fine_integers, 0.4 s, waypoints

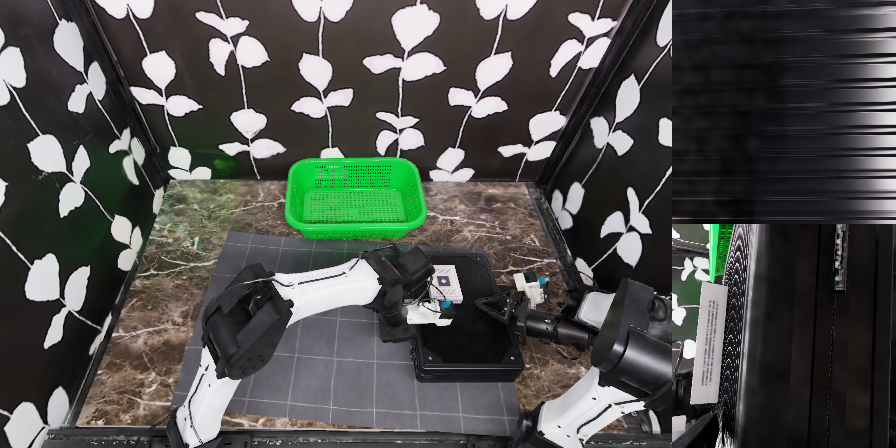R 268 -281 73, 44 81 -39, -3 -42 -91, 81. L 221 -101 64, -8 -34 -94, -100 1 9, 11. Camera -124 40 860, 63 1 -77, 1 -100 0
26783,-28063,7328,-19690,3253,-4388,8135,22064,-10052,6355,20051,-19925,2596,1056

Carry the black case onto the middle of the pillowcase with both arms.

28098,-21960,9966,-18857,2560,-5712,7526,24295,-6061,7828,19553,-20674,4726,0
